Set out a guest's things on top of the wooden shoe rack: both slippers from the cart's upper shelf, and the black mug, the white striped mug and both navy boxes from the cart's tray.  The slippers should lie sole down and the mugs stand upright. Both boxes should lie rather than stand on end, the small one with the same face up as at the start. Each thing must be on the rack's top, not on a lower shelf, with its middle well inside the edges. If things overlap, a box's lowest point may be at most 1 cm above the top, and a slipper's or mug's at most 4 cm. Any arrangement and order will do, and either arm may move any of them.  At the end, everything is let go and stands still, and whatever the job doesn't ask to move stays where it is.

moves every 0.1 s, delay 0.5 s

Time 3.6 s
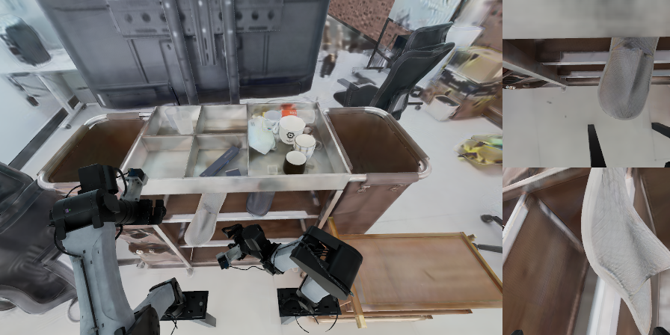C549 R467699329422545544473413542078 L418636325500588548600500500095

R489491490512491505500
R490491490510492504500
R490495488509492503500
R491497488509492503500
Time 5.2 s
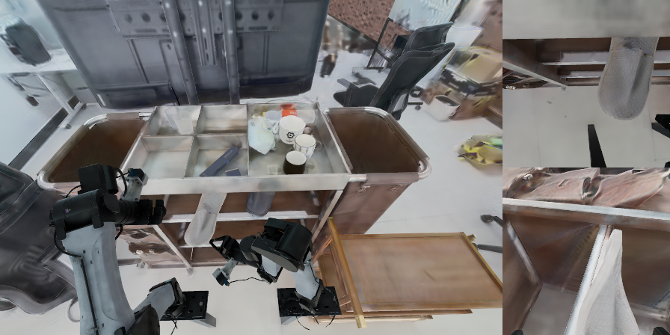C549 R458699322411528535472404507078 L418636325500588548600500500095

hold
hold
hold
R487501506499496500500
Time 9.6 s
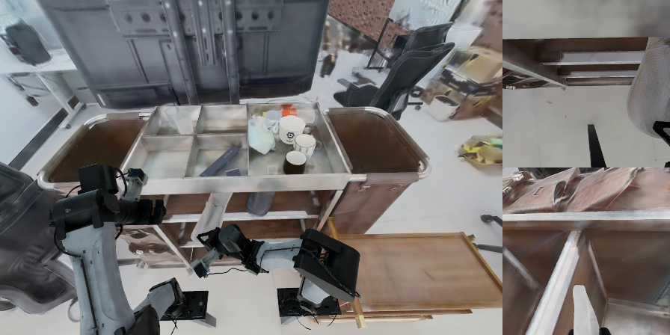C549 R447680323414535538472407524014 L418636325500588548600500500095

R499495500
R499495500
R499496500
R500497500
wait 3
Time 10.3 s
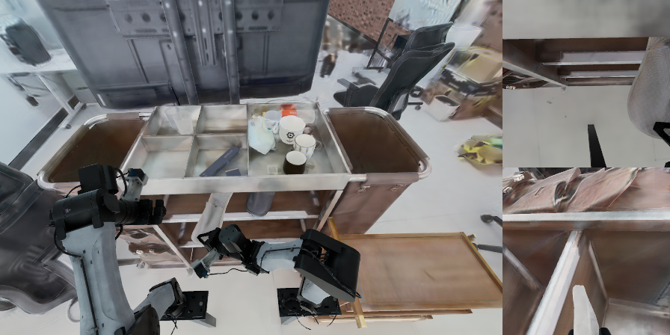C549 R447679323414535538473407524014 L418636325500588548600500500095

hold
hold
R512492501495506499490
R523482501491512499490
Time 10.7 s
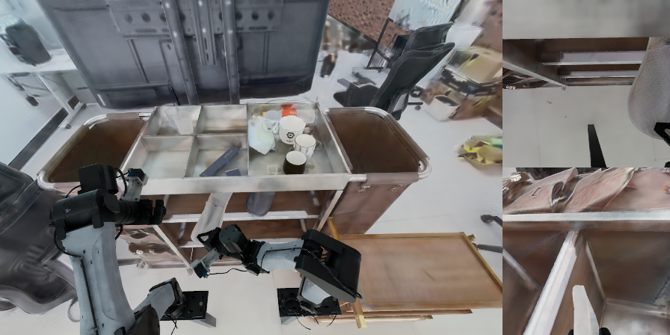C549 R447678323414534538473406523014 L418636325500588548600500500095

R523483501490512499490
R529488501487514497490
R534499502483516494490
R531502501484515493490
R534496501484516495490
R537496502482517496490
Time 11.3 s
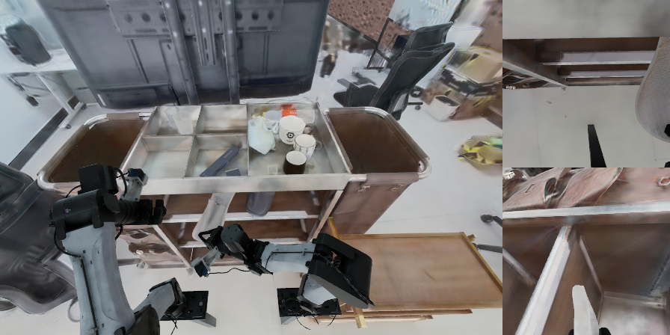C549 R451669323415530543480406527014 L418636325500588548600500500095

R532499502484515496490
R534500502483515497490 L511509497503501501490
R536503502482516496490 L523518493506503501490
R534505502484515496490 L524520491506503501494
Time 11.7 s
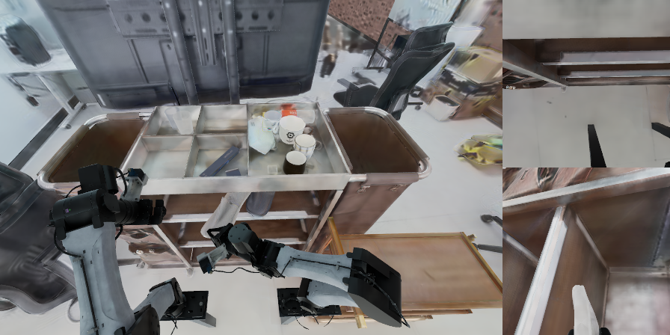C549 R460666323421537549483410540014 L418636325500588548600500500095

R534503503484515497490 L522520493509501501500
R534505502484515498490 L521523499511500500500
R536505502483515498490 L524531500511501499500
R527504501487512498490 L514520503509498499500
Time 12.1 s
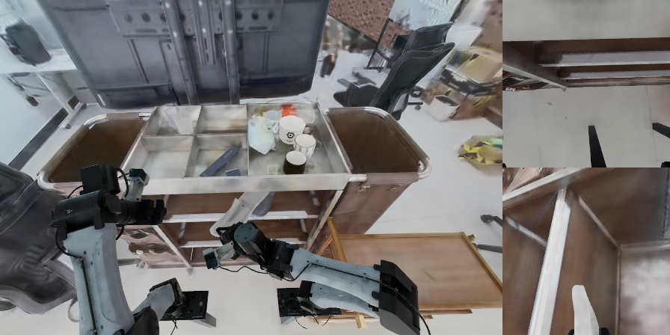C549 R469663322428544553488416554014 L422639324501587549600501496085

R527504501488512498490 L512516509510496498500
R528505500487512498490 L514519515510497498500
R535504501486514498490 L521530515509500498500
R527502501489511499490 L513520512508498498500
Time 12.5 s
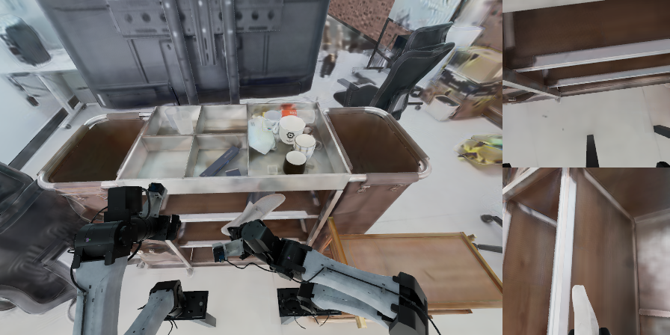C549 R479663322435551556496424565014 L432648320507583555599501486085

R528503500489511499490 L513516516509496498500
R531506500488512498490 L516516520510496498500
R537505500486514498490 L523525520509498499500
R528503498489510498490 L514517517507497499500
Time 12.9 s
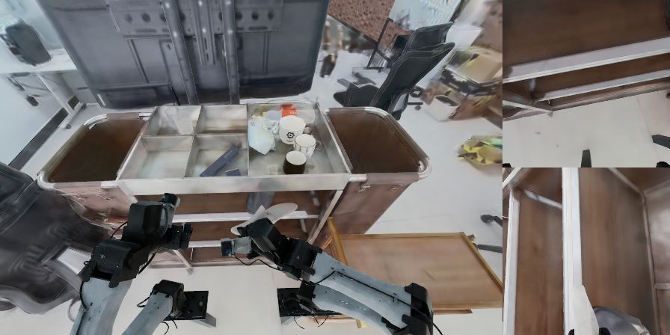C549 R487663323442557558504430572014 L439656320511579560598501481085

R530505498489510497490 L515515518508495498500
R535507498489511496490 L518517519509496498500
R542507501489514496490 L526527517508498499500
R531505498491510497490 L517519514507497499500
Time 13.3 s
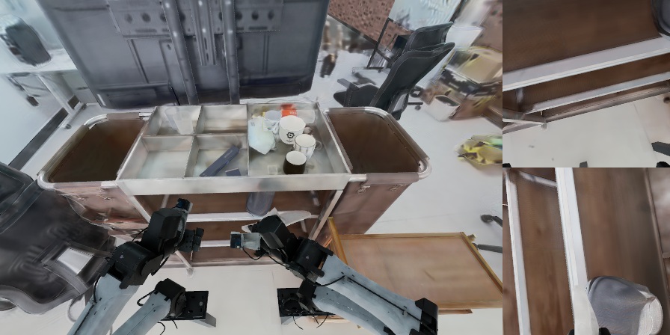C549 R497663325450561561514436575014 L446664323514576564597502477085

R531506497492508496490 L518515514509496498500
R534507498492508495490 L521514514511496497500
R543507501492511494490 L527522513511498498500
R531505499494507495490 L519517512509497498500
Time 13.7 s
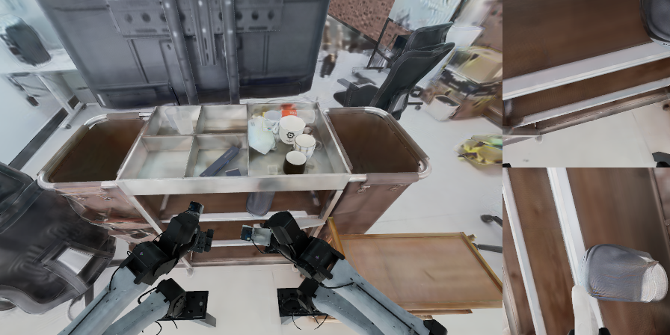C549 R508664327460565564525440576014 L453672327515573567597503474085

R531510498493506494490 L519515512510496497500
R536516497491507493490 L522514511511497495500
R542517500491508493490 L527518509512498496500
R528514498492504495490 L519513508509497496500
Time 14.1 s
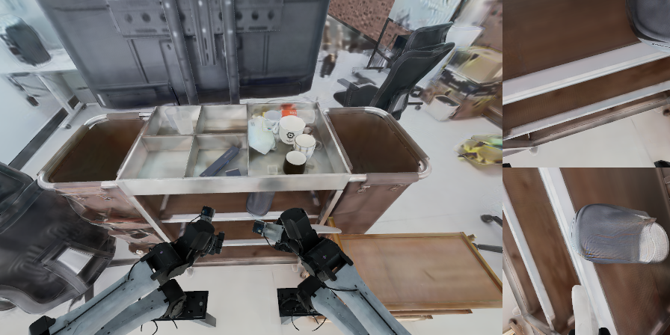C549 R519664329470568566534442574014 L461679328517569570596505472085

R524515498493501496490 L518512508509497497500
R525518500493500496490 L519512509510497496500
R536520503493504496490 L522520507510498499500
R524517502493501498490 L516516505508498499500
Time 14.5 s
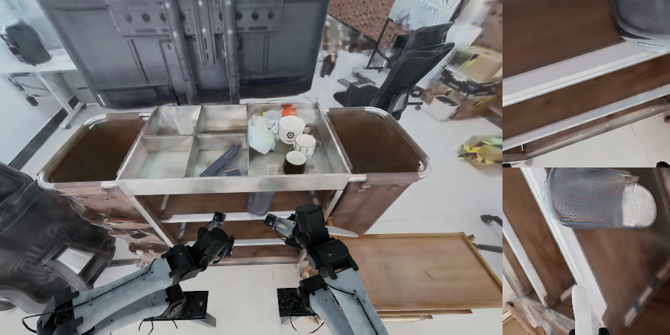C549 R532665332484571569541441570014 L469687330518565573595507470085

R522514504495499499490 L518499513510498494500
R525512505497499499490 L521485521512498490500
R534514506498501498490 L525483524512500491500
R524513505 L519485520510500493500
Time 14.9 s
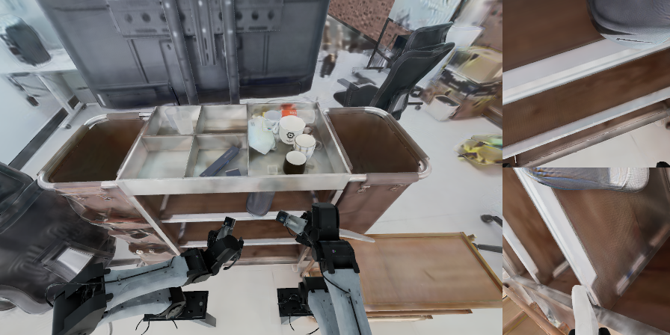C549 R544668333494573568544441568014 L476696330518563576594510468085

R522512504499498500490 L519477526511499492500
R526511504500498500490 L520470530511499491500
R534513504500500501490 L521467535512500490500
R524512503 L517473527509501492500
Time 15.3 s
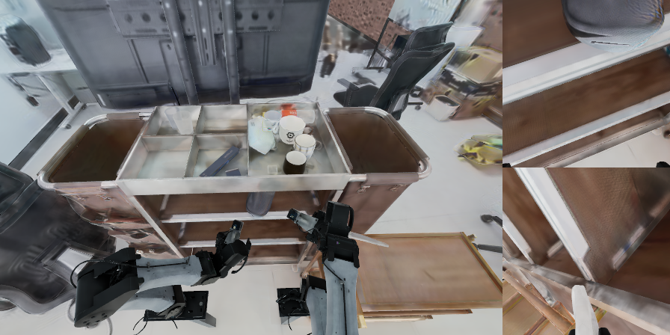C549 R555671335502575566546441566014 L483697333523557579594508467085

R523511504501498501490 L515484526507502494500
R526511503502498501490 L514492527506502496500
R534512502502500501490 L515497532505501497500
R525510502 L513495525505502497500
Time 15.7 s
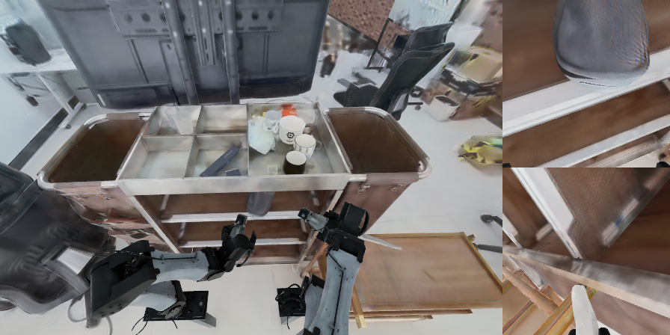C549 R567674336508575566548439564013 L489691341526548584595504469085

R524510502502498501490 L510492515504502497500
R528507502504498500490 L506491507504502497500
R536508502505499500490 L503494505503501498500
R527508502504499501490 L502496504
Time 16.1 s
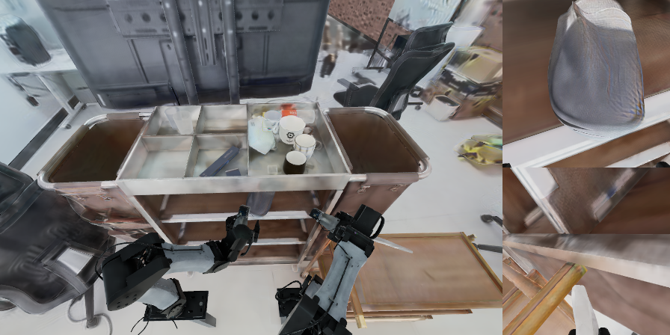C549 R578677336512574566549438561013 L492690349527543586595502469085

R527505505505498500490 L500498504
R531502505506498499490 L500499503
R539505505506499500490 L499499503
R531503504505499500490
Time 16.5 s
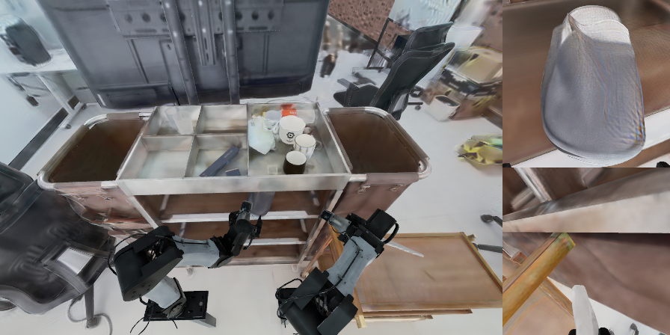C549 R589682336514574566550437560013 L494688352530540587595500467085

R531502506506499499490
R533503506507499499490
R541507504507500499490
R531505504506499500490
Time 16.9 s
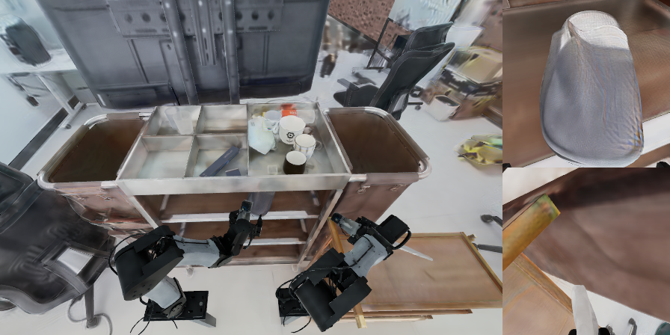C549 R599686335517572567551436557013 L494688353530539587594500467085

R530505505506499499490
R533506506507499499490
R540512504507500500490
R531511503506500501490
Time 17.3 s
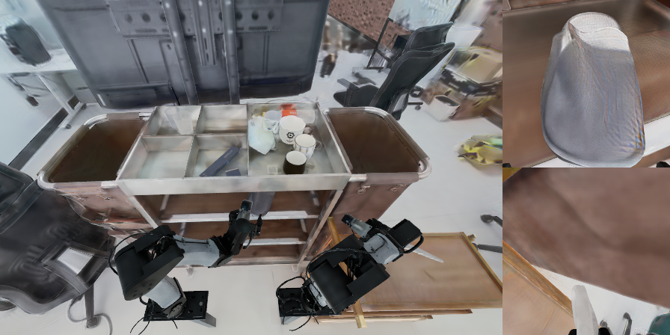C549 R611689336520569569551432553013 L494688353530538587594500467085

R530510504506499500490
R532510505507499499490
R540515504508500499490
R530514502506500501490
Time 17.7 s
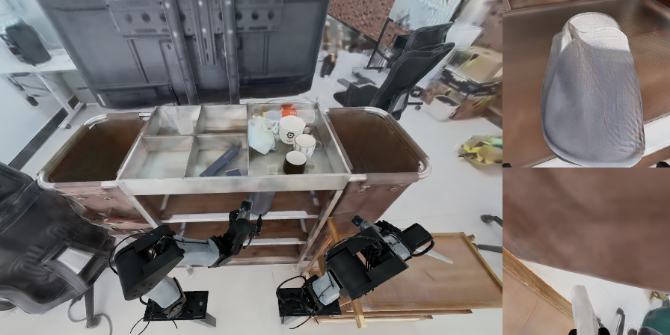C549 R622692337523566571550429550013 L494688353530538587594500467085

R529515503507500501490
R531514505508500500490
R539519504508500500490
R529517502507500501490
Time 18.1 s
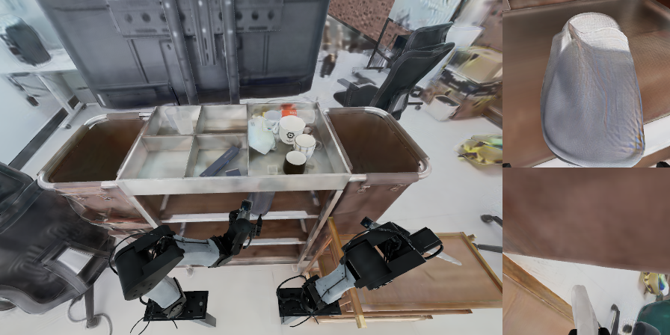C549 R633696338527562574548425546013 L494688353530538587594500467085

R529517502507500501490
R530517503508500500490
R538521503509501499490
R528519501507501501490
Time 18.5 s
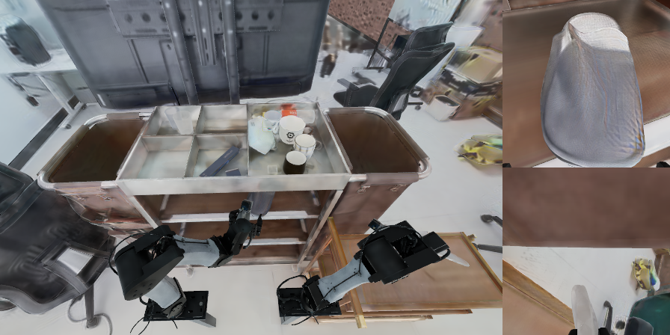C549 R643701338530558576546422542013 L494688353530538587594500467085

R528519500507501500490
R531518502508500499490
R539522502508501497490
R528522499507500500490
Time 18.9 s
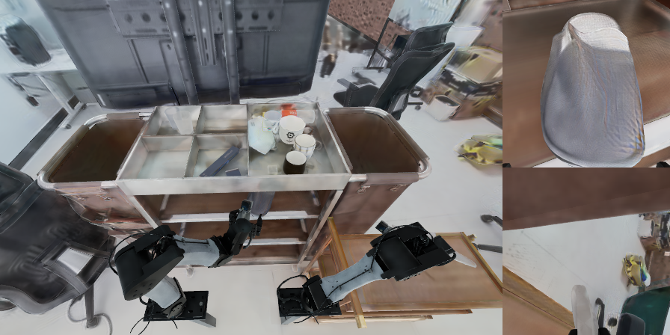C549 R654706340534553578543418537013 L494688353530538587594500467085

R524525498506500500490
R524527499507500499490
R527530499507500497490
R522531498506500499490
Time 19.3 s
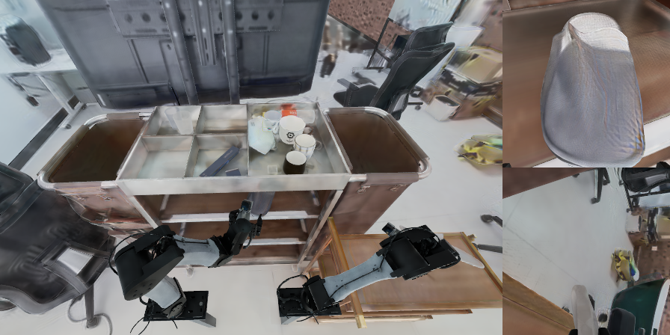C549 R665710340538546580539414531013 L494688353530538587594500467085

R513529497505500501490
R507525498504499501490
R504524498503499502490
R504525496502500502490
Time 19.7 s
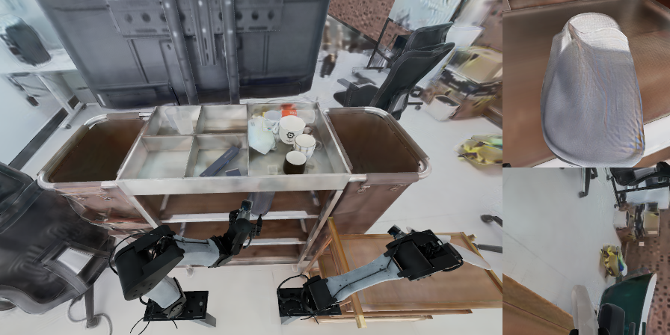C549 R675716341542540581534410527013 L494688353530538587594500467085

R505524495502501503490
R505525493501502503490
R505525493501502504490
R505526493501502504490
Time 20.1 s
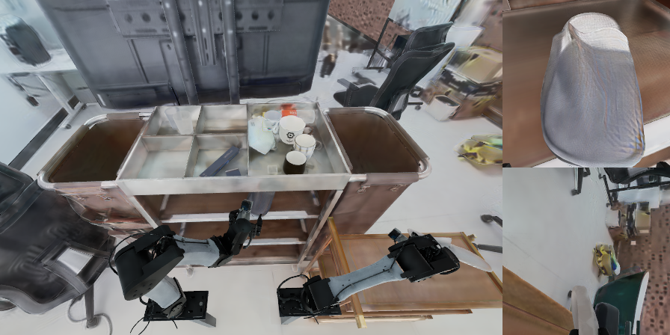C549 R677722342542537583532408524013 L494688353530538587594500467085

R505527492500502505490
R504526492500503505490
R503523491500503506490
R502523492499503506490
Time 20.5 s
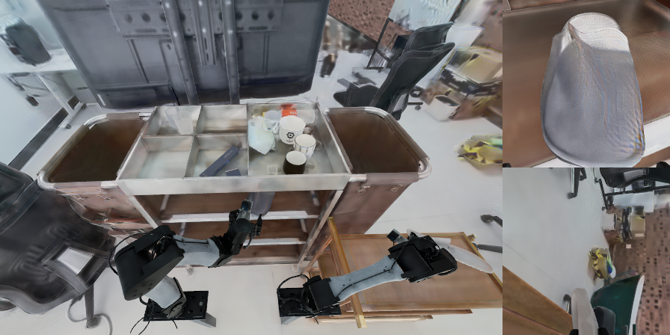C549 R678724342542534584529407523013 L494688353530538587594500467085

R502523492499503506490
R502523491499503506490
R502523491499503506490
R501522491498504506490
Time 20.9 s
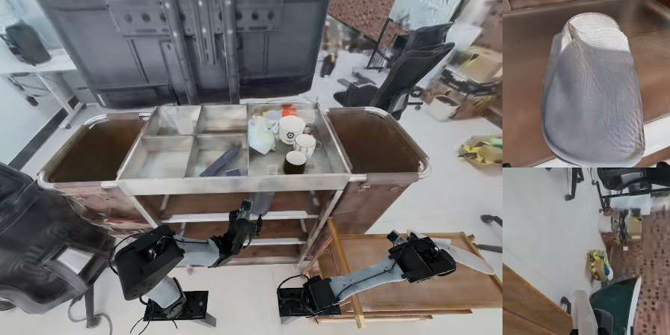C549 R679725342542533585528407522013 L494688353530538587594500467085

R501522491498504506490
R501522491498504506490
R501521491498504506490
R501521491497504506490
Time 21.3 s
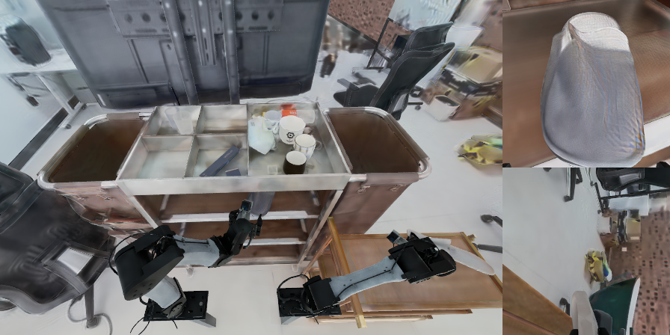C549 R679725343541532585528406521012 L494688353530538587594501467085

R500521491497504507490
R497521492498503508490
R495520493498502508490
R495520493498502508490
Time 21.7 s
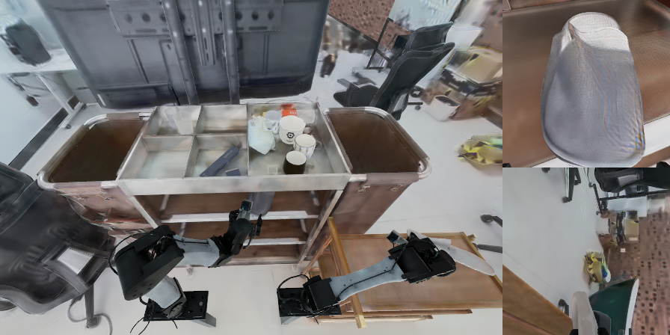C549 R679725343541531586527406521012 L494688353530538587594501467085

R494519494498502507490
R494517494499502507490
R494517495499502507490
R494516495499502507490
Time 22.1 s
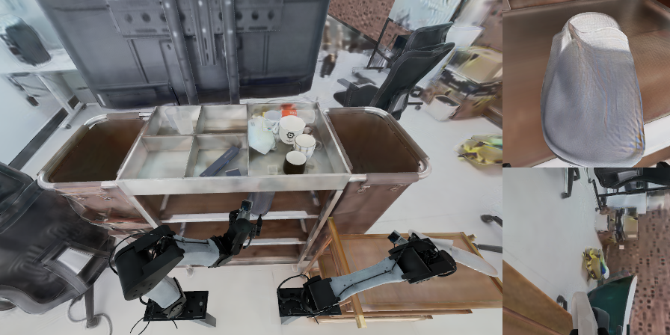C549 R681725342543531585526406521012 L494688353530538587594501467085

R496517497496502509522 L505501514501500499500
R497519498493502510523 L510501527503500499500
R499516500492502511537 L515501539503500499500
R504492510493498505521 L519498541504502498500
R500496510493499506512 L517494531504503498500
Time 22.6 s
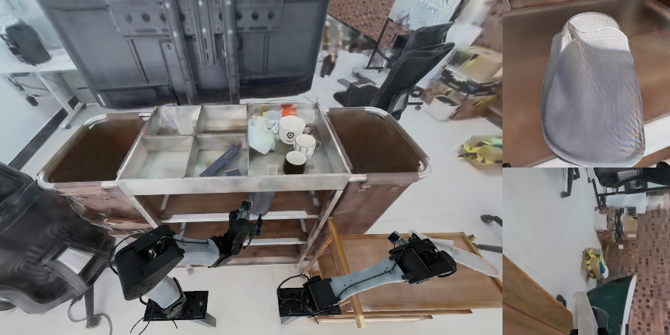C549 R681726342543531585526406521012 L494688353530538587594501467085

R496500509491500509500 L517495530504503498500
R498500508489501509500 L517498531504503498500
R497499503486502513512 L516499533506502498500
R495499498483503515512 L514499529508502497500
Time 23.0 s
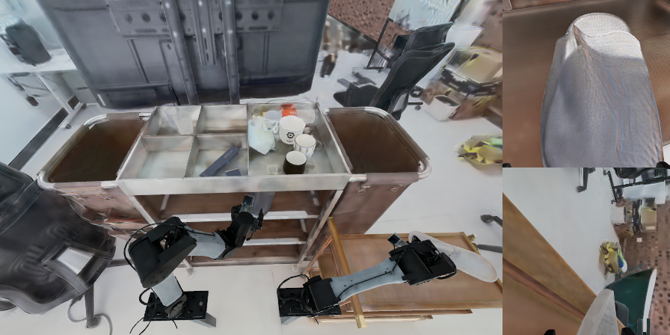C549 R683731340543539581536410525050 L497690364527538588595501470085

R488500488480504517507 L511498519507503498481
R480501480479504519500 L510497514506503498481
R475490473481504519500 L507497508503502499471
R474479470484504518500 L506499505500502499480
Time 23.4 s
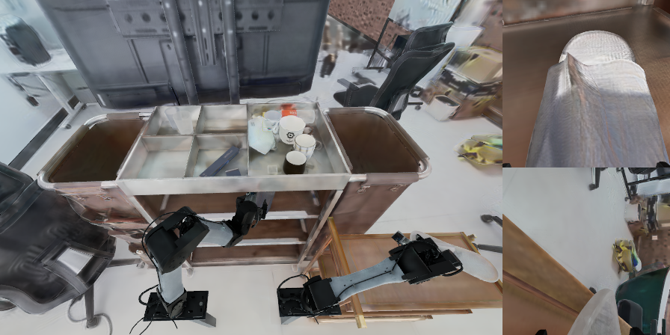C549 R684730340540548578544415530055 L501690375528535589595500470085

R480478479489502512500 L504507502496501501490
R488477492495500505500 L502517500493501503500
R496475506499497499500 L501519499492501503500
R500474512502495496500 L500519498492501503500
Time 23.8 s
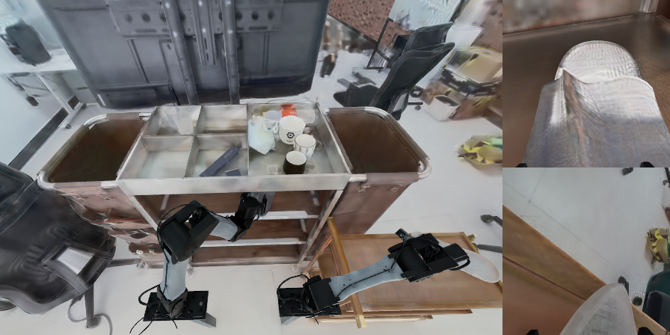C549 R682731336535568565560431540060 L503691380530532590595501469058

R502473513502495495500 L494519488491502503500
R502473514503495494500 L488518478490503504500
R505474513503495494500 L480518466489504504500
R507474512504496493500 L474517456489505505500
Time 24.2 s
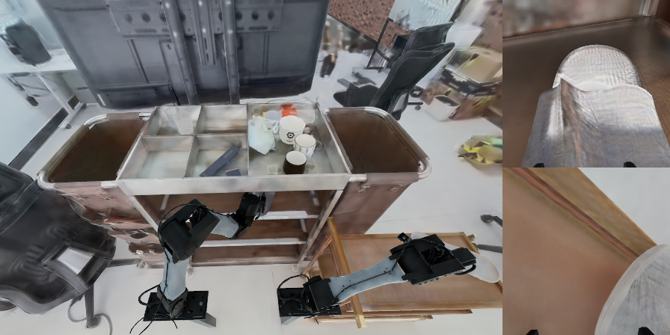C549 R677732326528580554572446544060 L504691382529533590595501469047

R510475512504497492500 L479518464490504505500
R510479511504497493500 L479518463490504505500
R508485509504498495500 L479518463490504505500
R505495506503499497500 L480517464491504505500
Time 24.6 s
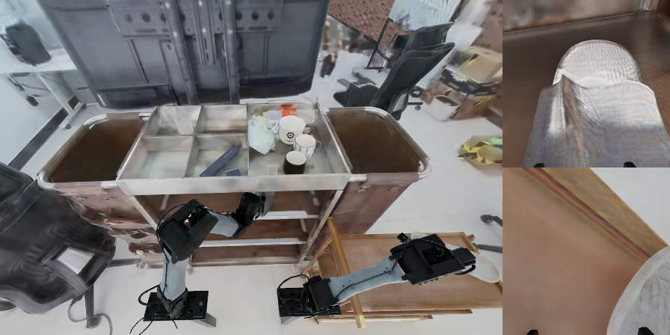C549 R675732326525582552573449545060 L502691379530536588595500468047

R503499503 L482517466491504505500
R503500501 L485517470491503505500
L486516472492503504500
R500502500 L490515478493502504500
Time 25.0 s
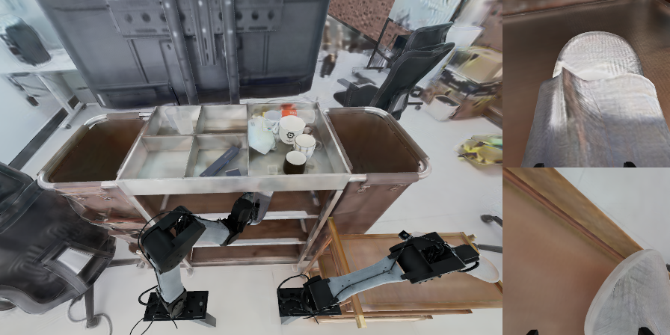C549 R677727328528579554569444546060 L496691370532541585594500465047

R500502500 L493515484494502504500
R500503500 L495509487496502503500
R500503500 L496504488497502502500
R500502500 L496501488498502502500
